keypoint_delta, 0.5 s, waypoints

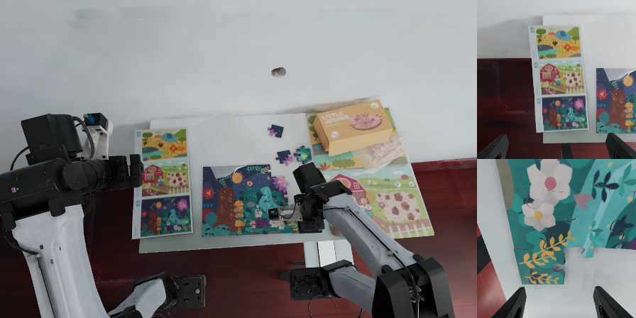R 202 796 147, 2 100 -2, -4 2 100, 65. L -269 533 206, -2 89 45, 100 -1 6, 95. Camera 828, 0 92 40, 100 0 0

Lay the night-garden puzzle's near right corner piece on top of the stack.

R501522479500499495497499504 L500500500
